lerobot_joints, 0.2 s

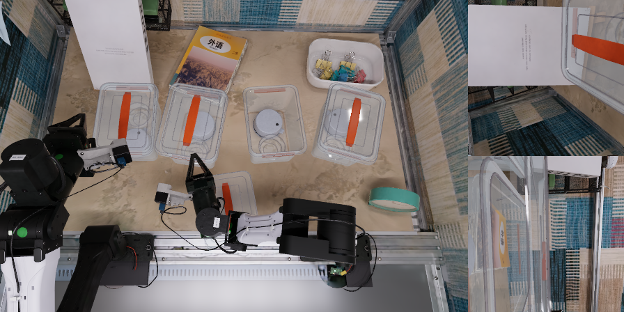R joints 82 113 46 66 67 -88, 211 85 159, 96 27 -2, 2 -2 100, 10. L joints 2 35 51 -45 2 91, 239 307 282, 87 0 -50, -50 0 -87, 62. Camera 1 3 877, 30 -2 -96, 0 -100 3
{"right_j1.pos": 81.9, "right_j2.pos": 113.5, "right_j3.pos": 46.4, "right_j4.pos": 66.0, "right_j5.pos": 66.7, "right_j6.pos": -88.4, "right_grip.pos": 11, "left_j1.pos": 2.3, "left_j2.pos": 34.8, "left_j3.pos": 51.1, "left_j4.pos": -44.8, "left_j5.pos": 2.3, "left_j6.pos": 90.7, "left_grip.pos": 70}

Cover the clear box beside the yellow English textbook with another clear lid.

{"right_j1.pos": 81.7, "right_j2.pos": 113.8, "right_j3.pos": 45.0, "right_j4.pos": 67.1, "right_j5.pos": 66.2, "right_j6.pos": -88.5, "right_grip.pos": 0, "left_j1.pos": 2.3, "left_j2.pos": 34.8, "left_j3.pos": 51.1, "left_j4.pos": -44.8, "left_j5.pos": 2.3, "left_j6.pos": 90.7, "left_grip.pos": 70}
